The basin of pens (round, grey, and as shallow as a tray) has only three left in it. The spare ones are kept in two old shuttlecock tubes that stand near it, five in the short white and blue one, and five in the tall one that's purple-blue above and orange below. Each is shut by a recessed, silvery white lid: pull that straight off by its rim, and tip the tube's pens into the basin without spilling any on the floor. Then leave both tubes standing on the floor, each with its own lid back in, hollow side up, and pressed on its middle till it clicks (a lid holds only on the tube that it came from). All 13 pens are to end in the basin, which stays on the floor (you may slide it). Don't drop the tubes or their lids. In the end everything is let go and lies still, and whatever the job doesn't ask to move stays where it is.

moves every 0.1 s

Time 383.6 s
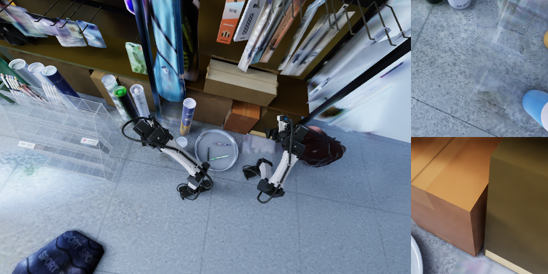C565 R632722374478556579596500527092 L464722345487588546596501526092

R492501498500498501500 L504497502501500500500
R484501496501497501500 L507495504502500501500
R472502494501494502500 L514490508505500501500
R466505493501493504500 L519485511507500502500
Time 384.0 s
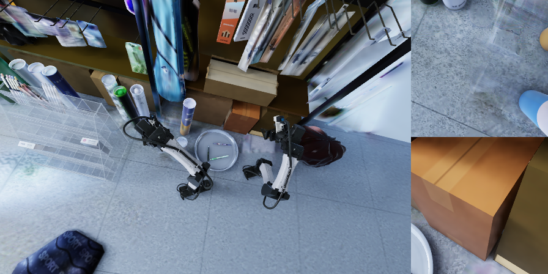C565 R625721372470554578593498537092 L466722347488588547597500525092

R465508497500493506500 L524477513510499503500
R465510501500495506500 L526474513512499504500
R476509503499499505500 L521478509510498502500
R478509505498501505500 L521481508509498501500
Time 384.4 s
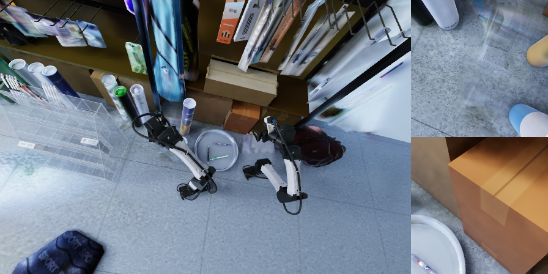C565 R611723371456551574586502551092 L473717351485583554597502524092

R475508508500501504500 L521481510509498501500
R468509508500498504500 L522480511510498501500
R468511510500500503500 L521479509510498501500
R467512512500500503500 L520480508509498501500
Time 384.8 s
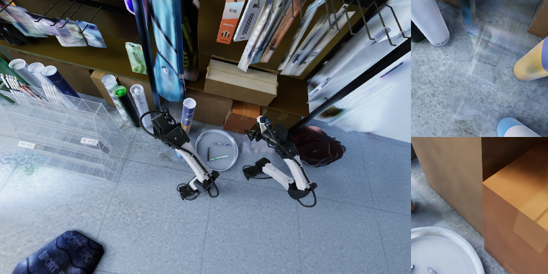C565 R598723372447546571581504559092 L479713356485578561597501523092

R465513511500500502500 L520481508509498502500
R479511509 L513485504507497501500
R477511508499502500500 L513485502507497501500
R471508508501500502500 L513484504507497501500
